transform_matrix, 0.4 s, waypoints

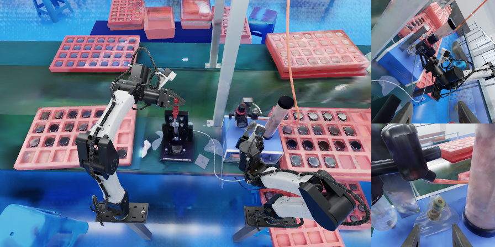R 316 -240 161, 94 -29 -17, -31 -94 -14, 38. L 340 71 330, -3 -97 -26, -59 -19 79, 54. Camera -196 35 978, 56 2 -83, 3 -100 0
right matrix: 0.116 -0.315 0.942 0.316 -0.181 -0.939 -0.291 -0.240 0.977 -0.137 -0.166 0.161; gripper: 0.038
left matrix: 0.810 -0.585 -0.034 0.340 -0.177 -0.189 -0.966 0.071 0.559 0.788 -0.257 0.330; gripper: 0.054

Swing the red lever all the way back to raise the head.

right matrix: 0.118 -0.314 0.942 0.316 -0.183 -0.939 -0.290 -0.240 0.976 -0.138 -0.168 0.160; gripper: 0.037
left matrix: 0.999 -0.050 -0.015 0.390 -0.031 -0.336 -0.941 0.079 0.043 0.940 -0.337 0.281; gripper: 0.052
